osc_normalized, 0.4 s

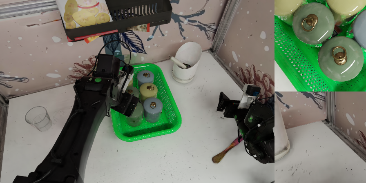R 354 -370 128, 91 -38 -19, -40 -92 -7, 87. L 443 70 180, 38 -29 -88, -71 -70 -8, 87. Camera 68 131 717, 58 -19 -79, -32 -95 0

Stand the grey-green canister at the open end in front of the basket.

[0.000, 0.000, 0.000, 0.000, 0.000, 0.000, -1.00, 0.007, -0.043, -0.014, 0.018, 0.048, -0.034, -1.00]
